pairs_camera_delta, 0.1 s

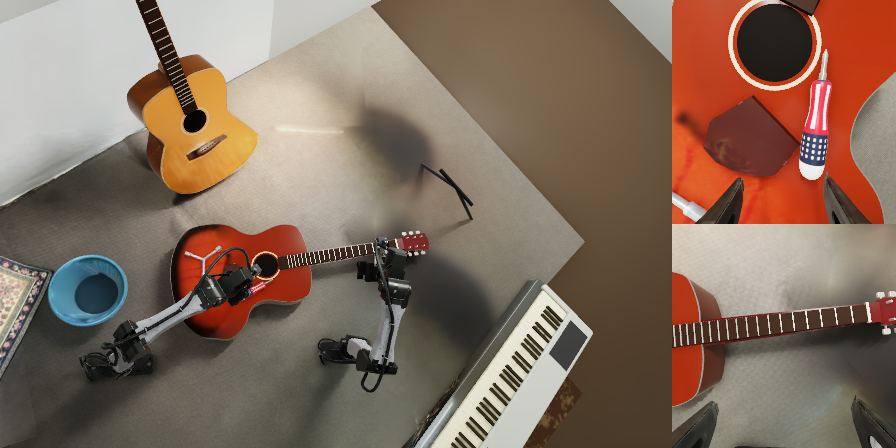R 124 137 1432, -23 -22 95, 97 -1 23, 92. L -335 214 1440, 8 6 99, 61 79 -10, 56. Camera 1664, 21 -29 -93

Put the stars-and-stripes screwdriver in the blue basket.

L: position x=+20 y=+6 z=+8 rotation rx=-1.2 ry=+1.0 rz=+3.3 grip=-1
